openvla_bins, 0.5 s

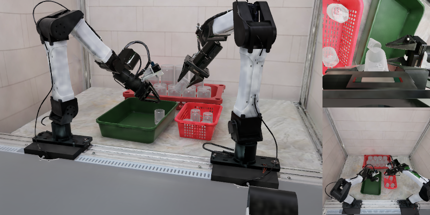R 88 -98 1190, -57 69 45, -82 -52 -24, 40. L -18 -37 1248, 81 54 23, -7 -31 95, 59. Camera 489, 0 -94 -33

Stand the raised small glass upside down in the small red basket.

141 153 133 138 131 72 79 129 125 128 130 129 125 160
